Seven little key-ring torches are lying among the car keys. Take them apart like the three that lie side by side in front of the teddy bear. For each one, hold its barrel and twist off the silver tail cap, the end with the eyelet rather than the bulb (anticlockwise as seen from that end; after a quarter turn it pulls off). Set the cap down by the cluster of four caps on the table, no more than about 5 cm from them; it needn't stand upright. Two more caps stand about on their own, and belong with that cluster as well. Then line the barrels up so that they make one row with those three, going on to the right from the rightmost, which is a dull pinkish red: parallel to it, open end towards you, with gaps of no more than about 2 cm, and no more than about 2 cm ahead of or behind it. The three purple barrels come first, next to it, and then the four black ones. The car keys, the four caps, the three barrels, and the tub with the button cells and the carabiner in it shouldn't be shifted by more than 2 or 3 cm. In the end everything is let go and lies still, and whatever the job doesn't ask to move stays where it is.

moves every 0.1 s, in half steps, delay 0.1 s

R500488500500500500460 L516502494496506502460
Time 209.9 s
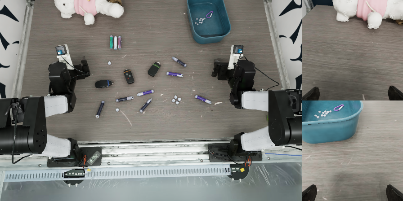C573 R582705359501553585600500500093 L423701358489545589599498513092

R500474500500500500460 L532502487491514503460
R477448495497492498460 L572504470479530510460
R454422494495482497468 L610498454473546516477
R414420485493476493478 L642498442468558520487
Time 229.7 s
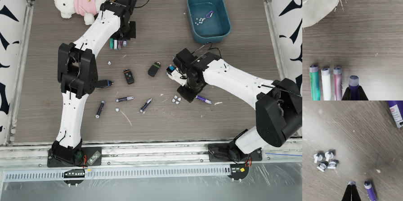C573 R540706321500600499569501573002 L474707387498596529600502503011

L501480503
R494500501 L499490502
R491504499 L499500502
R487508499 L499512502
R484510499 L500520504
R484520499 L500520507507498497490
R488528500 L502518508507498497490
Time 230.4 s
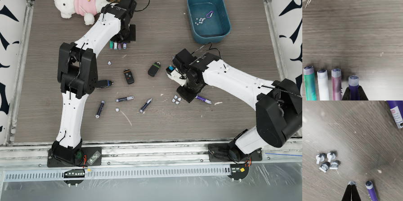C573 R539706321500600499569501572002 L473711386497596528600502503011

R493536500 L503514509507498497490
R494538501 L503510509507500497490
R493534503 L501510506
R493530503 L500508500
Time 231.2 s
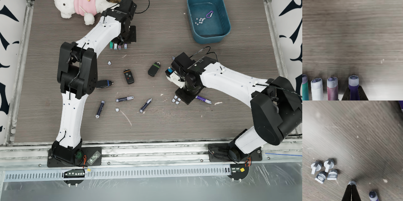C573 R538711321499600500569501572002 L474714387498595532600501503011

R496514500 L500508496
R496514500 L500508496
R496514500 L502508494
R496514500 L502508494
R496514500 L499508494
R496514500 L499508494
R496512500 L499508494
R496504500 L502508494
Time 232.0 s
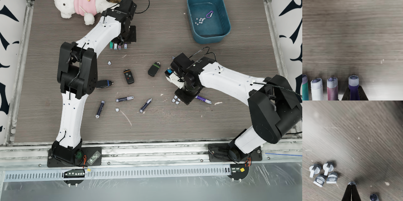C573 R538712321500600499569501572002 L474714388498595532600501503011

L500508493
L500508493
L499508494
L499508494
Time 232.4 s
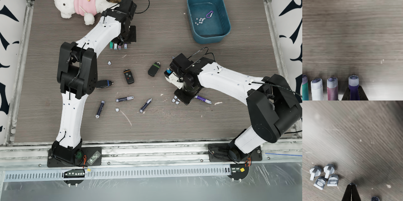C573 R538712320500600499569501572002 L474714388498595532600501503011

L500508493
L502508494
L500508493
L499508494
L499508494
L499508494
L500508493
L502508494
L502508494
R498494503502500501518 L500500496500500500514
R497490505502500504518 L499492497501500498510
R491464511511500509513 L502462501507500497507
R486440517520500517500 L506434506512500493500
R484418521526500522500 L506408509517500492500
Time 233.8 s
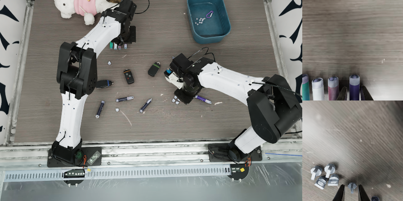C573 R537711321499600500569501573019 L474713388498594533600501503021

R484412521528500523500 L505390510521500490500
R491436513521500516500 L505404508518500490500
R496456507512500510500 L503430502513500494500
R501462503506496509500 L504452493504506498500
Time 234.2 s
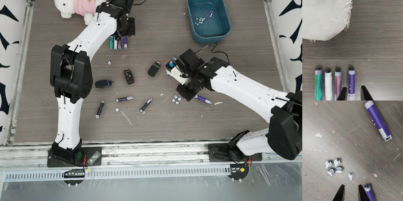C573 R535700323488598513569498572019 L474700390502591542600497503021

R503456502505492508500 L501458487497512501500
R540466500510474518500 L497462441493526503500
R575480498513458528500 L497456401491538503500
R597522493519450529500 L497466357491542503500
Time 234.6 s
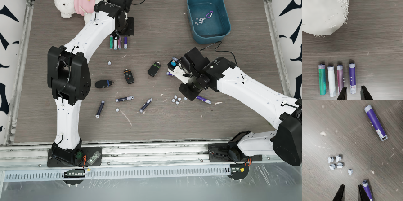C573 R539696323483597515566500575019 L473697384503592538600499496021

R584554488525442528500 L499470347494542501500
R538556493527444525500 L506488342497540501500
R505538508529450521500 L510502347498538499500
R483506522529464518500 L509510353498536499500
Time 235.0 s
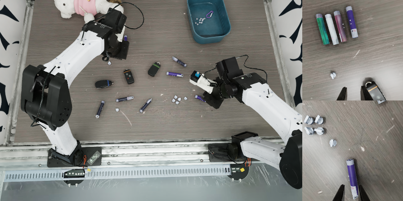C573 R555705319471595515553503585019 L470695357505595530597502477021

R479492525524476515500 L507514357498534499500
R485488519517486511500 L507518357498534499500
R490490512511492509500 L506524354497534498500
R494492506507494507500 L505532363496536500500
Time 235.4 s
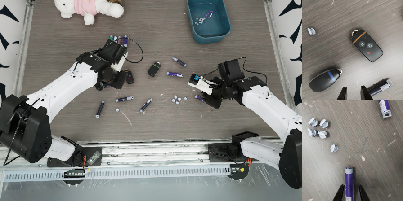C573 R553706321465592519542498591019 L468699330508596525591503460021

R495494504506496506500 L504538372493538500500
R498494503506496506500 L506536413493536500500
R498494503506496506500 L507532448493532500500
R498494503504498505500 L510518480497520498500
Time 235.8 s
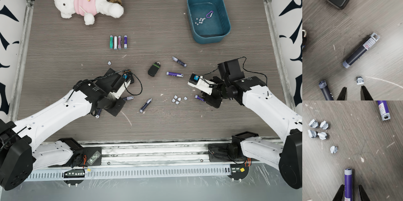C573 R553706321464591519541497591019 L467705310510598519582502442021

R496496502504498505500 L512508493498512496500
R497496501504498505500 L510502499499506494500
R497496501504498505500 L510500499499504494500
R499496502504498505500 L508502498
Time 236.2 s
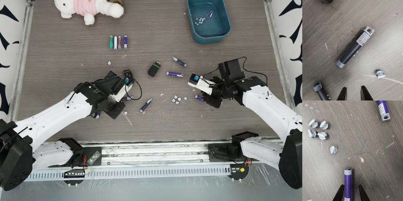C573 R553706321464591519541497591019 L468706309512598517578502437021

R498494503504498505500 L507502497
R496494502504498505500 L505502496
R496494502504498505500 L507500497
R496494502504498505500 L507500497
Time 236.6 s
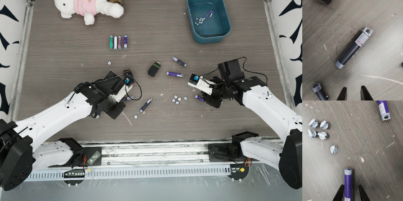C573 R553706321464591519541497591019 L468707308512598517577501437021

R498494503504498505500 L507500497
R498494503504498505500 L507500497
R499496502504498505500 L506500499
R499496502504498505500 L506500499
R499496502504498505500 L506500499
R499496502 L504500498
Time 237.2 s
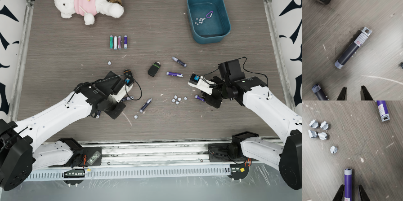C573 R553706321464591520541496591019 L468707308513598517577501437021

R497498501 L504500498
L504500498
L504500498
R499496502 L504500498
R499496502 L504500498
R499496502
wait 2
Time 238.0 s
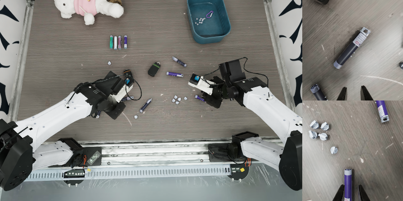C573 R552705321463591520541496591019 L468707308513598516577500436021

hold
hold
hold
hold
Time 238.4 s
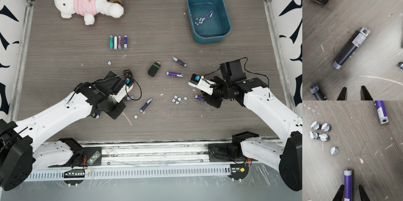C573 R552705322462590521540496591019 L468707308514598516577500436021

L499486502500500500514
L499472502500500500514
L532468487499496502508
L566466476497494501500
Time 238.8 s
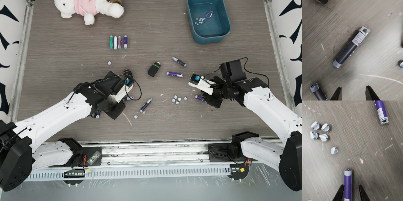C573 R552705322462590521540496591019 L469706308514598516577500437034

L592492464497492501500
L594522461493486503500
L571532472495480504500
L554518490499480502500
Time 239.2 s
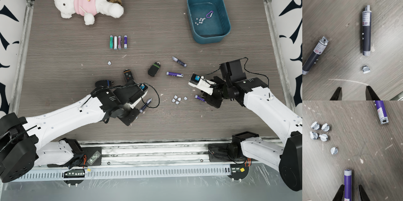C573 R552705322462590521540496591019 L483705300514598513575498434034

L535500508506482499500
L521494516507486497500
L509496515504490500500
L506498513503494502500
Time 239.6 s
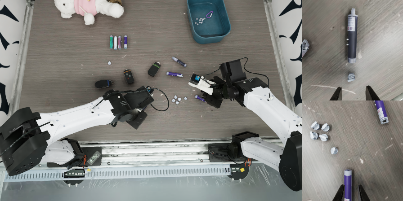C573 R552705322462590521540496591019 L487707299514598513579497439034

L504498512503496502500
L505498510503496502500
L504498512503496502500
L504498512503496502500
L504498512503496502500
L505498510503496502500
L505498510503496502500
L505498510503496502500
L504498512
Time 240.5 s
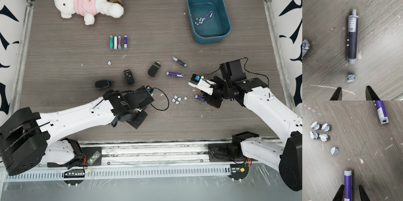C573 R552705322462590521540496591019 L488707299514598513580497440034

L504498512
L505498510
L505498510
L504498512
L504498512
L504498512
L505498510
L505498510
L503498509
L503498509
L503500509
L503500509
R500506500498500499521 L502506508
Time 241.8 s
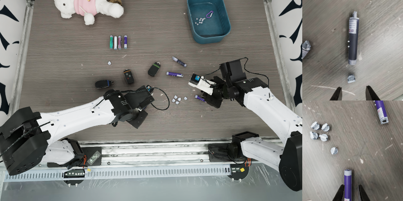C573 R552705322462590521540496591019 L488707299514598514580497440034

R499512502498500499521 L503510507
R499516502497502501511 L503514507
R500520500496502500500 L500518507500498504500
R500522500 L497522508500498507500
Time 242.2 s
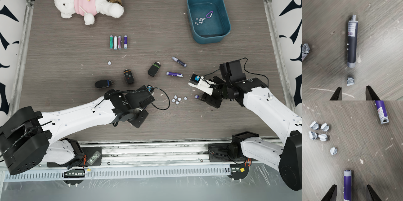C573 R552706322462590521540496591039 L489707300515598514580497440034

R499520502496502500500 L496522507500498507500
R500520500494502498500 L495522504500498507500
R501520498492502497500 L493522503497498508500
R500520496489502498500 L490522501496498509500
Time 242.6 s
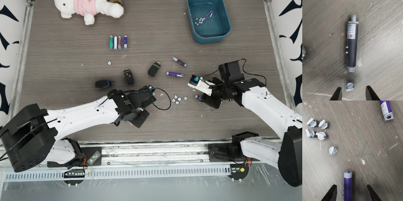C573 R552708321462590519540497591039 L489709300513598514580497440034

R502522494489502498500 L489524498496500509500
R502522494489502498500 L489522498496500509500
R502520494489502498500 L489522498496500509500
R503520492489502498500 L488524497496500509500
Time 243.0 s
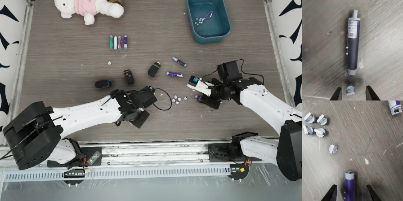C573 R553711321463592516540501591039 L488712300511599512580499440034

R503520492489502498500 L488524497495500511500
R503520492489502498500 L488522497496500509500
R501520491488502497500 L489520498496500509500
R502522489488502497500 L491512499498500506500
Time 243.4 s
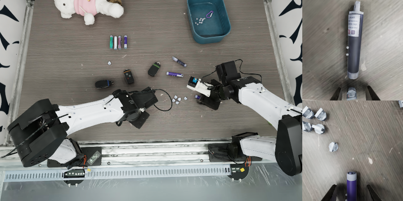C573 R553713320464592513540503591039 L488714299508599510580500440034

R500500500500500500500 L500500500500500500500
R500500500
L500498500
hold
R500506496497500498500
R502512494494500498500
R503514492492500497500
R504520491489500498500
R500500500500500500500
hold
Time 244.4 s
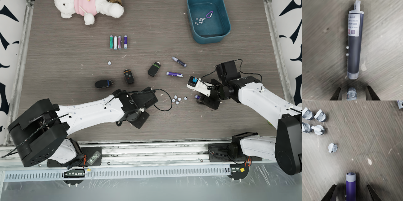C573 R553713320463592513541504591039 L488714299508599510580500440034

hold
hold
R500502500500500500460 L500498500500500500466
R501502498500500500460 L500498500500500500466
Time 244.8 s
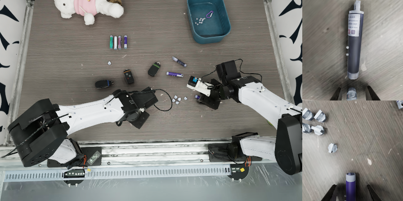C573 R553713320463592513541504591028 L488714299508599510580500440024

R501500498500500500484 L500500500500500500487
R500500500500500500489 L500498500500500500491
R500500500498500499489 L500498500500500500491
R500500500498500499489 L500498500500500500491
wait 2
L508474505506500490491
L517448511512500481491
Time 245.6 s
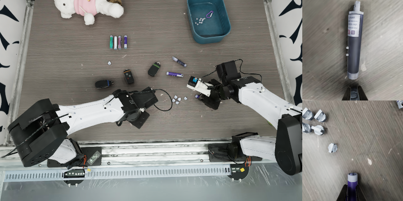C573 R553713320463592513541504591012 L488714299508599510580500440011

R498476511512500503490 L519424515517500473491
R496450521523500505490 L519416515518500471491
R494426527535500508490 L512446508512500481491
R493418526538500510490 L505476503505500492491
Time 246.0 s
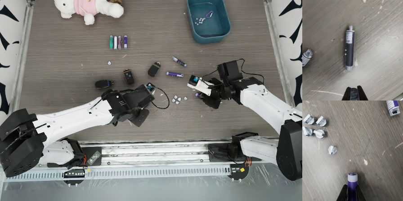C573 R552709322462590519541498591012 L491703302521596519580494440011

R495434518527506506490 L500486500502504501491
R499452509512512503490 L502480501500510504491
R522460517507546507490 L533470523502530508491
R540452530511578512490 L561468542501548513491
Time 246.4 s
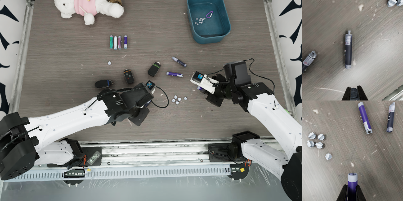C573 R552699324460585533545487589012 L492699302523595520578494438011

R579450558519608522490 L592490564500558519491
R613462575521626530490 L601512572499562521491
R631476584524626537490 L604530574499564521491
R631474589531622541490 L603538573497564519491
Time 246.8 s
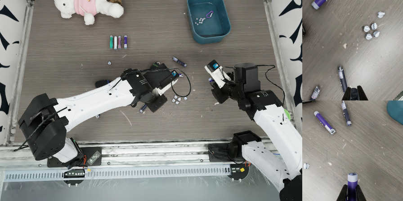C573 R564693331474579555582487556012 L509695314522596516561499421011

R594468575532592535490 L591548566496564517491
R564462563532568528490 L579558555495566516491
R535466546527540517490 L543562530493558515491
R521478530520524510490 L519558512493550515491
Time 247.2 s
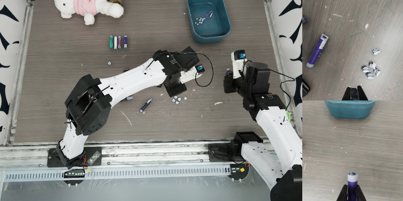C573 R578691339492571570599497514012 L527700327521597511535503406011

R513484520513516506490 L498542496492534512491
R511488516511510502490 L494526494493520507491
R510488514509508501490 L495520497495510504491
R509488513509506501490 L495520497495506504491
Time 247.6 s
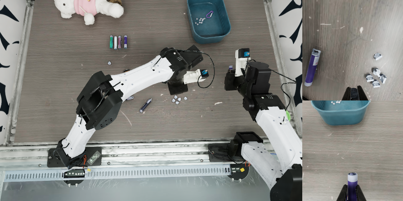C573 R579690340494569573600500508012 L528704328518598506519502402011

R509490513509506501490 L496520500496504502491
R509490513509506501490 L496520500494502501491
R507490512509506501490 L496520500494502501491
R507490512508506498490 L496520500494502501491
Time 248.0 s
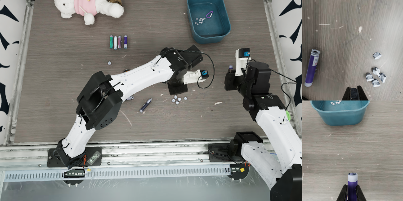C573 R579690340494568573600500508012 L528704328518598506518502402011

R507490512508506498490 L496520500
R507490512508506498490 L496520500
R509490513509506501490 L496520500
R507490512509504501490 L496520500
R507490512509504501490 L497520498
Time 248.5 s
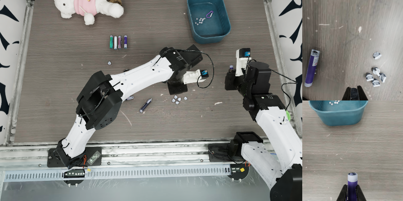C573 R580690341495568573600500507012 L528704328518598505517502402011

R504490512509504501490 L497518498
R504490512509504501490 L498516496
R504490512509504501490 L499512497
R504490512509504501490 L499512497
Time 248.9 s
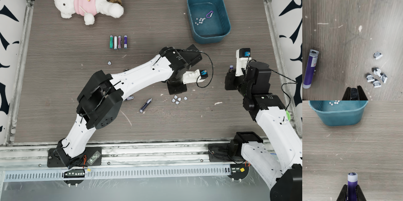C573 R580690341495568573600500507012 L528705328518598504517501401011

R504490512507502500490 L498512499
R503492509507502500490 L498512499
R503494507 L498512499
R504496505 L498510499
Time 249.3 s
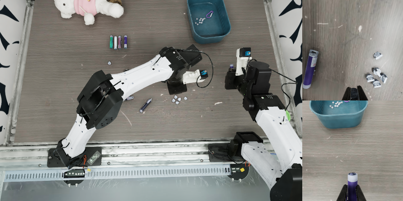C573 R580690341495567574600500506012 L528705328518598504517501401011

R504496505 L498510499
R502496504 L498510499
R502496504 L498508499
R502496504 L498508499
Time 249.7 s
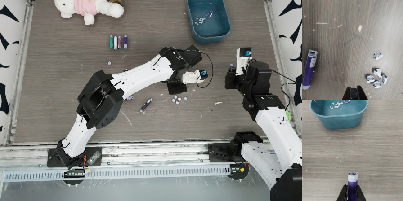C573 R580689342495566575600500506012 L528705328518598504517501401011

R503496502 L501512498
R503496502 L503516499
R502496504 L506522499
R503496502 L506526499
R503496502 L506522499
R502496504 L504522498498500503490
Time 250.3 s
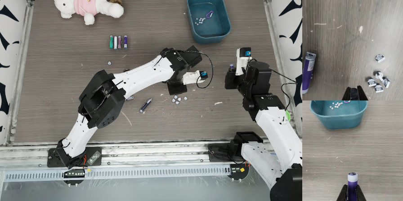C573 R580689342495566575600500506012 L528707328518598503517500401011

R503498502 L502522497
R503496502 L502522497
R502496504 L502518497498500503491
R502496504 L500518496
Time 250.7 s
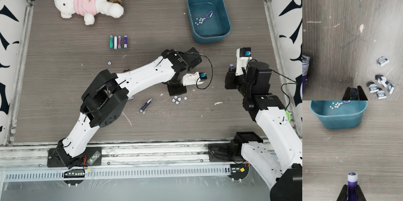C573 R580689342495566575600500506012 L528710328516599502517500401011

R502496504 L500522493
R502496504 L500520496498500503491
R502496504 L499522494497500505491
R503496502 L500522493
